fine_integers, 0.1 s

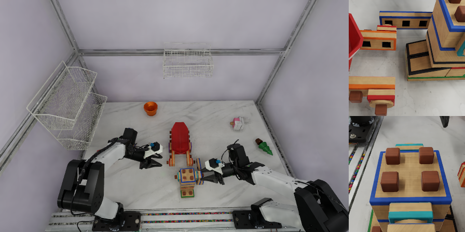R 164 -74 113, -5 93 -37, 100 5 -1, 31. L 235 122 114, -4 -85 -52, -100 0 8, 37. Camera -127 62 878, 65 -1 -76, -2 -100 0
16351,-7358,11258,-14426,-15050,-9603,3060,23531,12244,11422,16212,-15488,8221,3735

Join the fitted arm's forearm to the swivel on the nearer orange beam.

16348,-7358,11255,-14428,-15050,-9600,0,24835,13195,11866,15044,-15337,9295,3726
